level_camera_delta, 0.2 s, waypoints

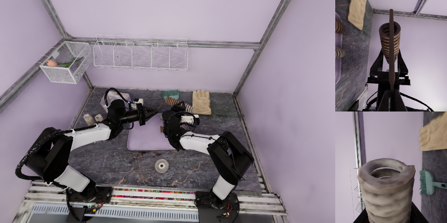R 86 604 511, 38 9 92, -2 100 -8, 47. L -56 588 459, 94 10 33, 6 -99 12, 5. Camera 824, 1 79 62, 100 -1 0

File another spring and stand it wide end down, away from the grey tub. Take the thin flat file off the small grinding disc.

R501500500500500501454 L523507540501502499495
